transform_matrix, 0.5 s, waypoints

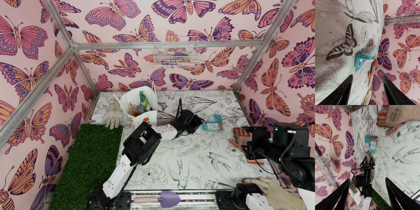R 197 -294 273, 72 5 -70, -70 -4 -72, 78. L 389 -195 69, 37 -81 -46, 19 -42 89, 64. Camera -52 69 798, 64 0 -77, -1 -100 -1
right matrix: 0.065 -0.695 0.716 0.197 -0.998 -0.042 0.050 -0.294 -0.005 -0.718 -0.696 0.273; gripper: 0.078
left matrix: 0.911 0.189 0.368 0.389 0.413 -0.419 -0.809 -0.195 0.001 0.888 -0.459 0.069; gripper: 0.064

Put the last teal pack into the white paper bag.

right matrix: 0.066 -0.696 0.715 0.197 -0.998 -0.043 0.051 -0.294 -0.005 -0.717 -0.697 0.273; gripper: 0.079
left matrix: 0.921 0.171 0.349 0.387 0.388 -0.390 -0.835 -0.206 -0.007 0.905 -0.425 0.031
